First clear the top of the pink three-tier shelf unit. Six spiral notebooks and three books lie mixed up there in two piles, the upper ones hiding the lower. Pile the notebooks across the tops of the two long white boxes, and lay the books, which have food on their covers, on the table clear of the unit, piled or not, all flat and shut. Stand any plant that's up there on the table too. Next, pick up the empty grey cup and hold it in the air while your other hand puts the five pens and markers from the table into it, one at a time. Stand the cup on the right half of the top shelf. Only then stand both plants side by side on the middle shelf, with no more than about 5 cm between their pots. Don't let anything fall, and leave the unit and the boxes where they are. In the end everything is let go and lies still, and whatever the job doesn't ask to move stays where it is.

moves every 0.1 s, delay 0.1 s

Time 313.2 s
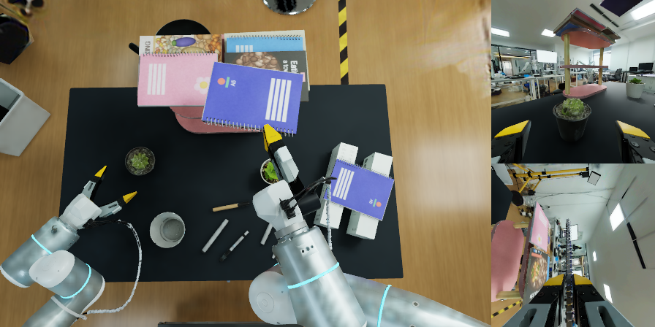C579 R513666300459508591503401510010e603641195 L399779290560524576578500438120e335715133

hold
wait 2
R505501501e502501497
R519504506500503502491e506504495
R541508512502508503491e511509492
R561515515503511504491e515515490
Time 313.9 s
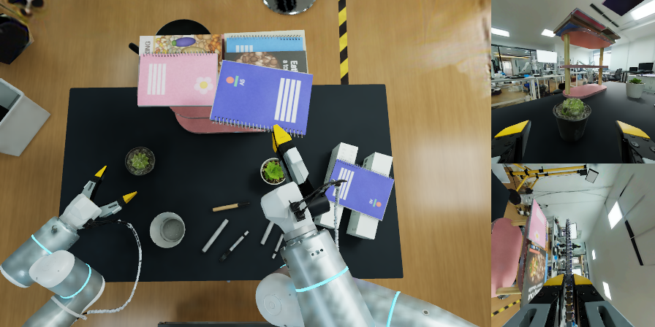C579 R518665300461506592505401509010e607641190 L399779290560524576578500438120e335715133

R576526515503513504491e520520485
R589538512502515503491e522524483
R592551506502514502491e523527481
R592563496501513501491e523529479
R590576487499511498491e522531477
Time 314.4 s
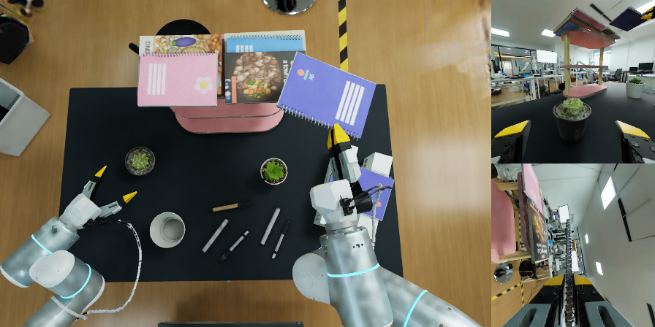C579 R554680304480499598515401502010e616652183 L399779290560524576578500438120e335715133

R580586475497508497491e521533476
R571595465496506496491e519534477
R558601456493502496491e517534479
R545602449491499496491e514531479
R537596445490498496491e512528480
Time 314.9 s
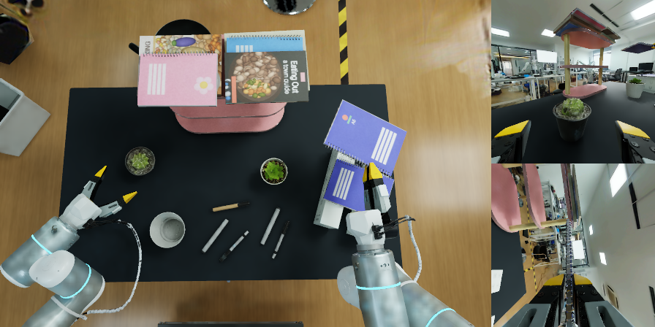C579 R585723288487505599513401507010e625668172 L399779290560524576578500438120e335715133

R525587445490496497491e509526484
R517572449491496498491e507521487
R512555459493497498491e505516490
R506534474495498499491e503510494
R504514489e501503498
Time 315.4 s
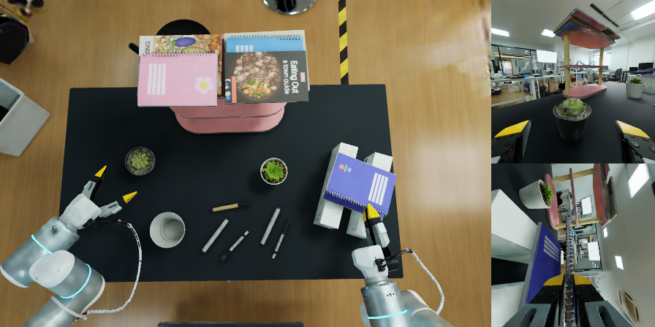C579 R593758265481519596509403521010e629678165 L399779290560524576578500438120e335715133

R502503498
hold
hold
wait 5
R499500503493499497540
R499500506486498493540
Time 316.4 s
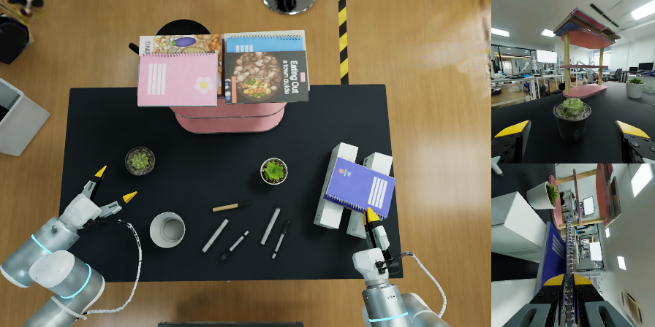C579 R594761263480523595508403525014e628676166 L399779290560524576578500438120e335715133

R497497507484497491540
R493497508484497492540
R492498508483497493538
R493498508483497492524
R495499500489497493509
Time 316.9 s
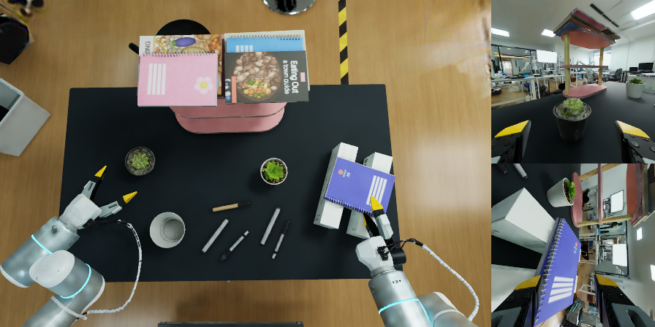C579 R594760267483551584494414551084e619649175 L399779290560524576578500438120e335715133

R496499490494498497500
R499502484495499499500
R503501485496500498500
R502501488497500498500
R502481483
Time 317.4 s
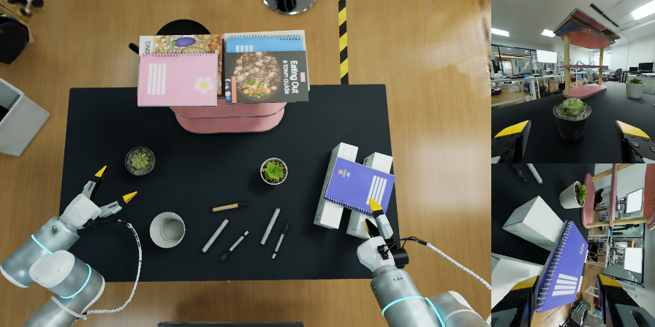C579 R594760263484561578488420559089e610636179 L399779290560524576578500438120e335715133

R505459478
R505467487
R500489497
R495501500
R498501500
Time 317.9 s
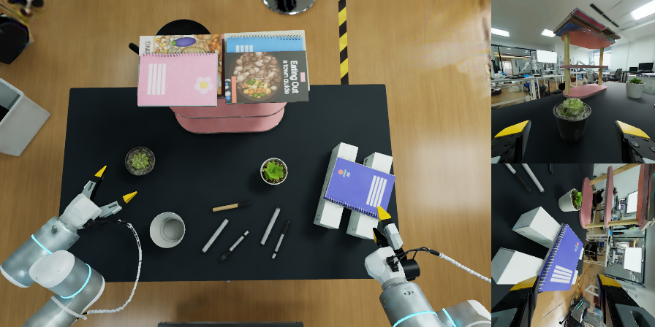C579 R596749256485562577487421560089e602624177 L399779290560524576578500438120e335715133

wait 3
R496497506501499500500e498500503
R487488523504497500500e493499511
R474476547508494498500e486498521
R457464568512491497500e478498531
R436456581514488498500e471499540
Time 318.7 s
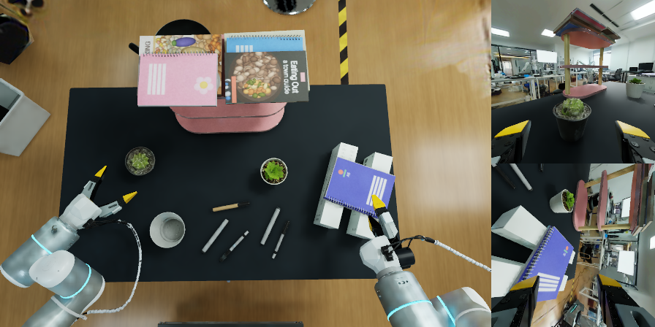C579 R589743269482556581483417553089e598624183 L399779290560524576578500438121e335715133

R417451587516486499500e463502546
R399448587517486501500e458506550
R384451580516486503500e453511552
R373455569516485505500e450516552
R369461557515486507500e448522551
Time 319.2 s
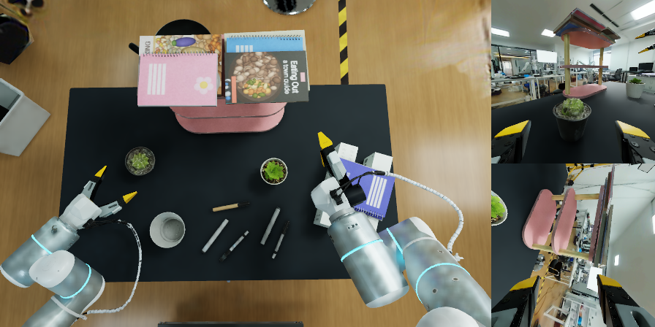C579 R545718309463532588475406523089e579626204 L399779290560524576578500438121e335715133

R372470544512489509500e447527548
R379478531509491511500e449530542
R391486521507493512500e452533537
R407492514505495511500e457533531
R423498508503497510500e463532525
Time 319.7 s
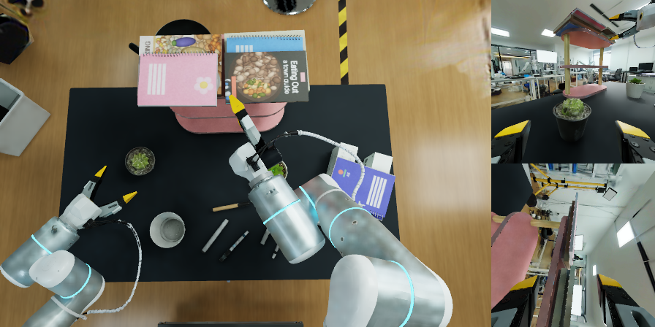C579 R489704328448508585489401502089e556639225 L399779290560524576578500438121e335715133

R442501505501498508500e471528519
R458504503500499507500e479522513
R477502503501500504500e487514508
R490502501e494507504
hold
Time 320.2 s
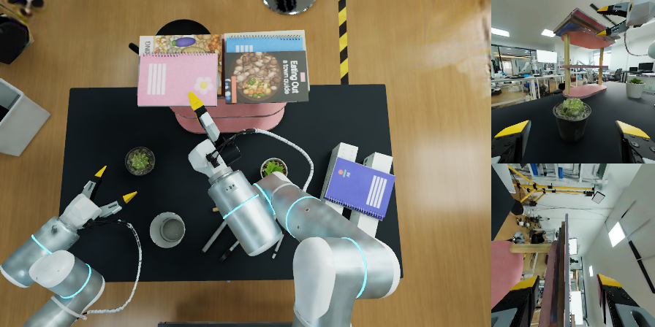C579 R466704330445500584500400500089e544650232 L399779290560524576578500438121e335715133

R502499501
hold
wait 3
R501500501500500500460
R500500500500500500460
R500500500500500500460
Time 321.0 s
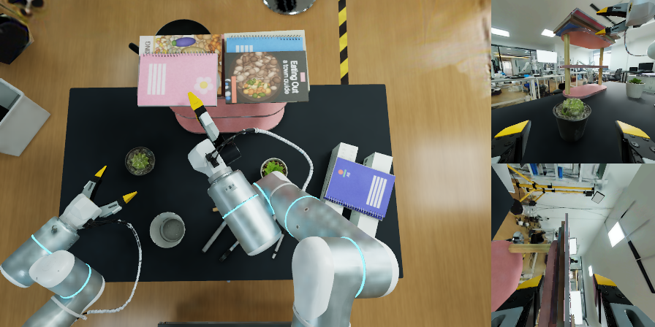C579 R466704330446500584500400500067e544650233 L399779290560524576578500438121e335715133

R500500500499500500460e516510501
R500500500499500500460e520513502
R499503499499500501471
R509488493499501499489
R519472489499502500491
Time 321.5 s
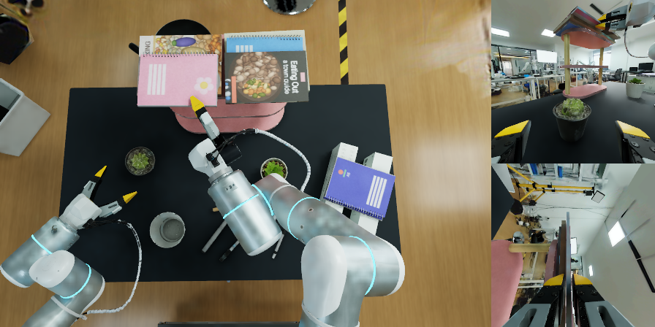C579 R467704330446501584500400500010e549651232 L399779290560524576578500438121e335715133

R531463484499503501491e543479481
R537466482498504501491e546480478
R540473480497504502491
R541473480497504500491
R542472481498504500491
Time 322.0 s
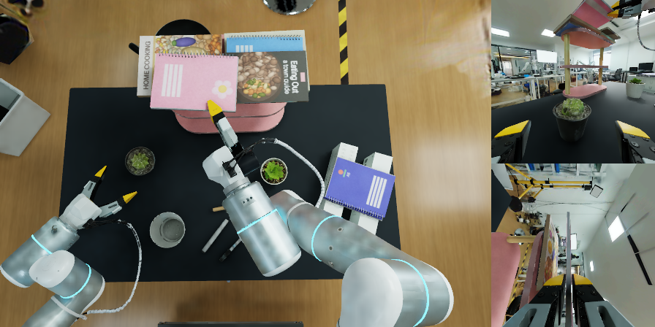C579 R481689322450503587501400504010e563639222 L399779290560524576578500438121e335715133

R542471480498504501491
R542474480497505501491
R543474480497505501491
R528484488e530493475
R515495496e521505490
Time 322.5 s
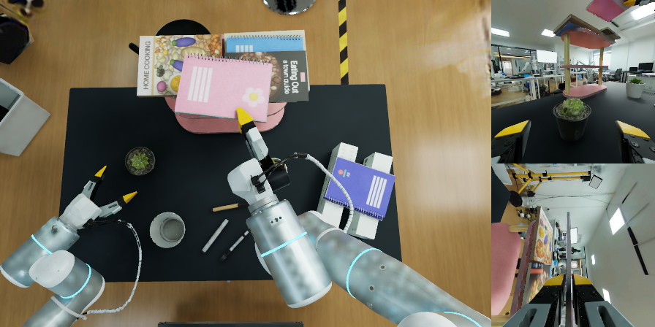C579 R498676313456506590501400507010e574625207 L399779290560524576578500438121e335715133

R505505500
R505505501
R505504501
R505504501
R504503500
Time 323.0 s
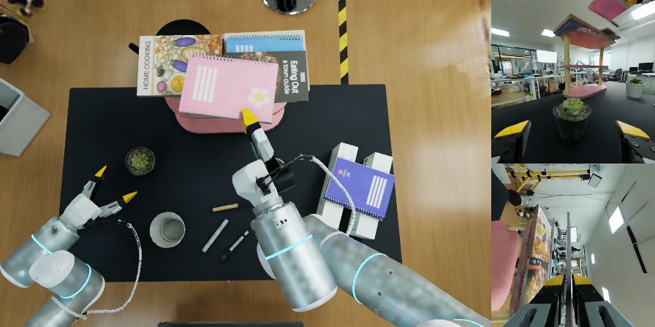C579 R500675312457506590502400507010e577625205 L399779290560524576578500438121e335715133

R502502500
hold
hold
hold
hold
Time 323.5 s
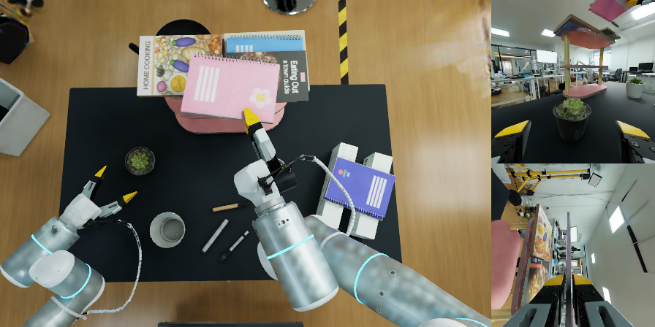C579 R501675312457506590502400508010e580626205 L399779290560524576578500438121e335715133

R507499500e505501498
R525494502503502501491e516503491
R555488505506506501491e530507483
R583491504507509501491e544513473
R606501499507511501491e555520463
R622520491505512501491e561530456
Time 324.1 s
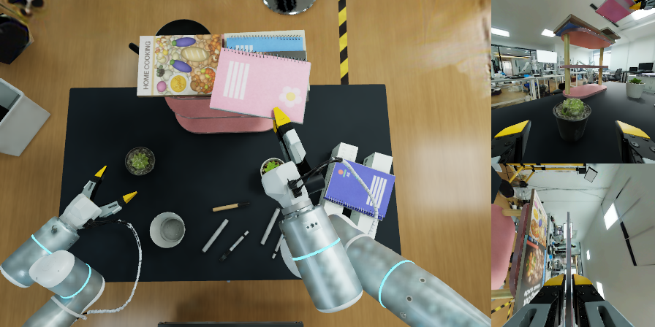C579 R522673312462499592504400500010e592632197 L399779290560524576578500438121e335715133

R630544480502513500491e563540450
R629571467498513499491e560550447
R616597453494511500491e554557445
R570565468495507500491e530536466
R557574461493506500491e525538467
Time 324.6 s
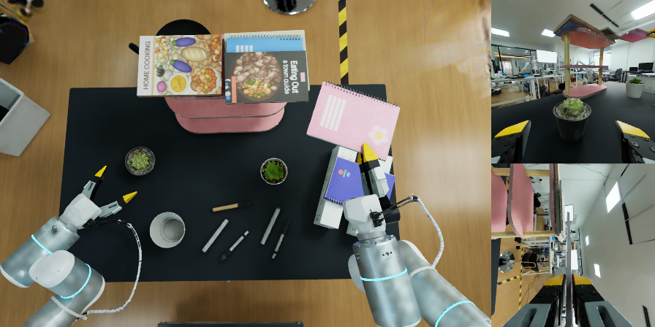C579 R576702297478500597505400501009e620653174 L399779290560524576578500438121e335715133

R546595445491503501491e526550461
R550624427486504502491e526559453
R533608430487503502491e517550460
R516582443489502502491e510538470
R508550464493501502491e505522481
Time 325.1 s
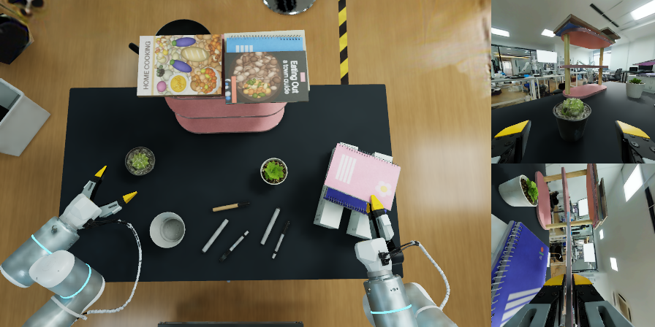C579 R592749269481516597508402518009e630675158 L399779290560524576578500438121e335715133

R505520485e502508492
R504504498
R502499501
R502499501
R502499501
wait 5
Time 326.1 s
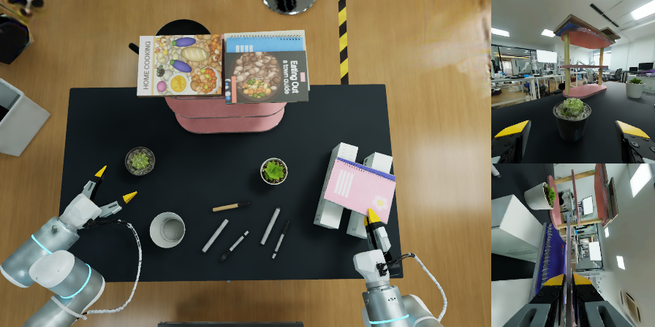C579 R594758262481520596509403522009e631679154 L399779290560524576578500438121e335715133

hold
R499500503493499496540
R498500506486498493540
R496497507483497492540
R493498506483497492540
R492498506483497492538
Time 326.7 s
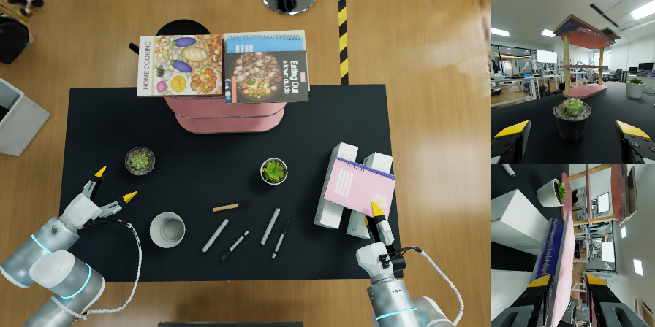C579 R595758265483540590500408540058e628662158 L399779290560524576578500438121e335715133

R491499506483497492524
R495498499489497494508
R497498490494497497500
R501502483495499498500
R504502485495499497500
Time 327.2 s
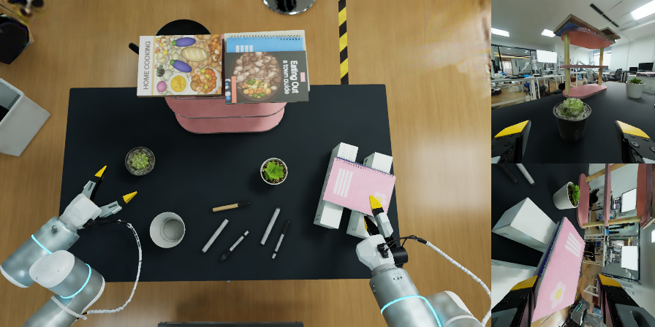C579 R593757265484558580490419557089e616638166 L399779290560524576578500438121e335715133

R501503487496500499500
R503481484
R503461477
R505470485500499497500
R500493495
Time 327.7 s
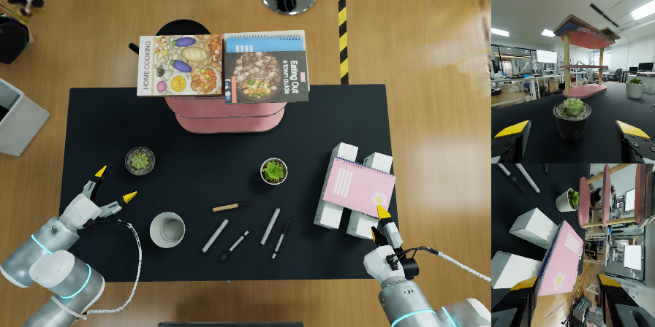C579 R596748257485561578489421560089e606624167 L399779290560524576578500438121e335715133

R496503498
R500501499
hold
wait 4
L518485505505500505469
L537470509511501511469
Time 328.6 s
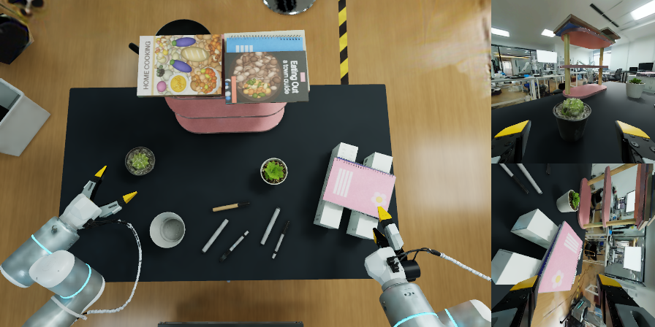C579 R595747256485562577488421560089e604622167 L398779290559525577579503438114e335717134

L559458512514503512481
L562457513513503512500
L563459513513504511500
L565461513513505512500
L565464513513504512500
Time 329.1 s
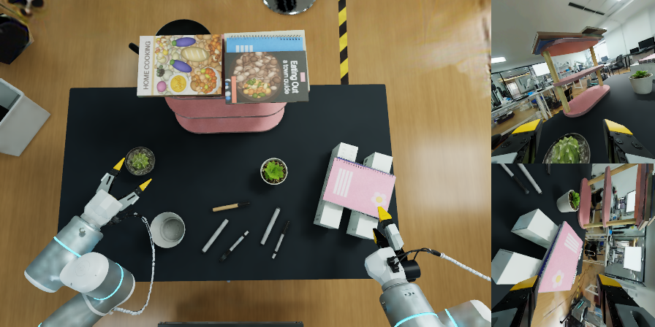C579 R595747256485562577488421560089e604622167 L418762296554522582574535442090e340729146

L566463514513504513500
L567463513512505512500
L567462513513505513500
L565463514513505514500
L566465514513505514500
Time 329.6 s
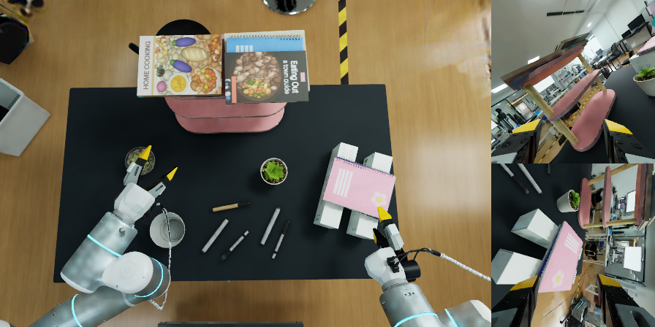C579 R595747256485562577488421560089e604622167 L442745302551517585561563451090e349735174

L565464515513504514500
L565464514513504514500
L565462514514504515500
L564462514514504515500
L564462514514504515500
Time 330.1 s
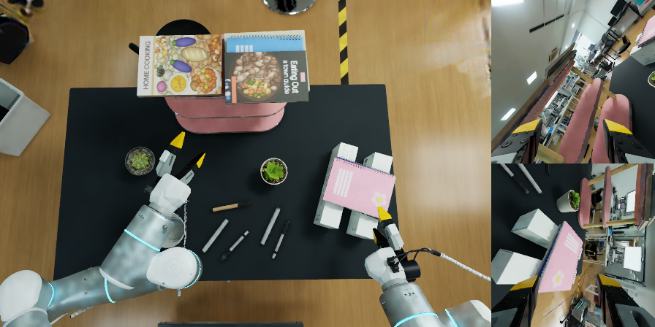C579 R595747256485562577488421560089e604622167 L467730309549511586541584466090e366729205

L563461514514504515500
L563461514514504515500
L562461514514503515500
L541474508509502510500
L522486502504502504500
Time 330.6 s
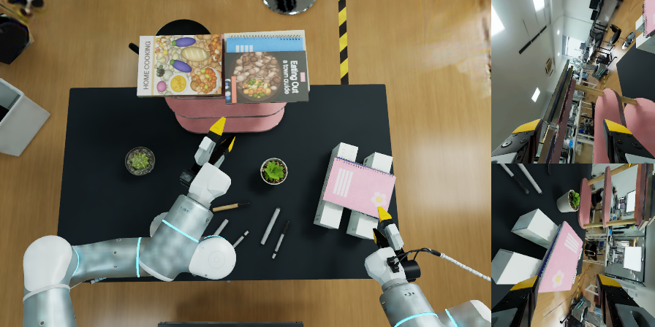C579 R595747256485562577488421560089e604622167 L492714316551505586519597483090e385714226

L506496500
hold
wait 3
L508496510503500503500e507500503
L524485531509501510500e523499510
L535471549513501514500e534495515
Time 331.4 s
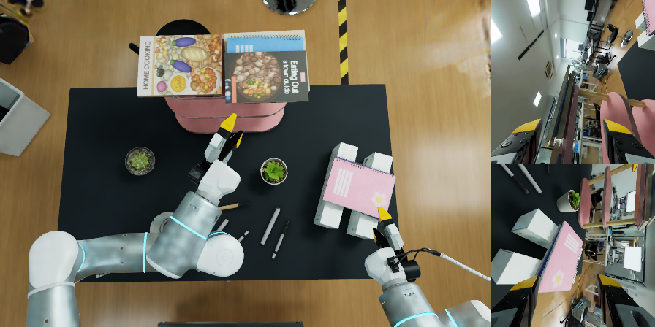C579 R595747256485562577488421560089e604622167 L498711318552504585512599488090e390711230

L527468546511500511500e531491514
L512479524506499505500e516493508
L503493507
hold
hold
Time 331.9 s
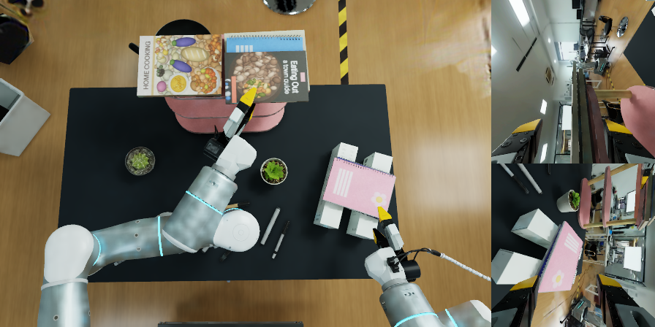C579 R595747256485562577488421560089e604622167 L506702332552500585500600500090e400709234

hold
hold
L499499500500500500460
L499499500500500500460
L500499500500500500460
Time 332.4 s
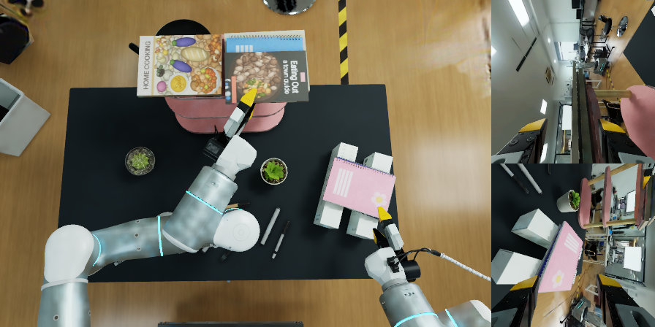C579 R595747256485562577488421560089e604622167 L506702332552500585500600500066e400709234

L500501500500500500460
L500501499500500500460
L500500499500500500473
L494484488499499500491
L488469476498499500492
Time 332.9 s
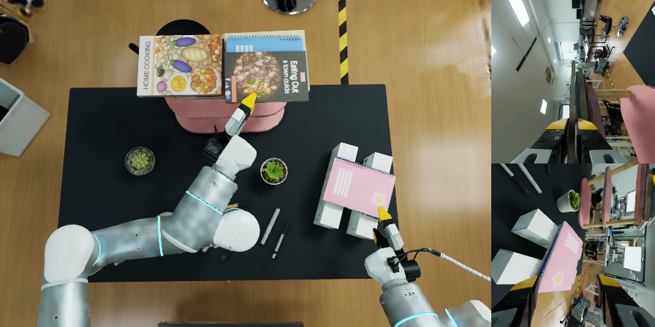C579 R595747256485562577488421560089e604622167 L505702331551501586499600500009e400709234

L488457462497500496491
L487456456497499495492
L494470470499500496492
L503483486501502497492
L501496497
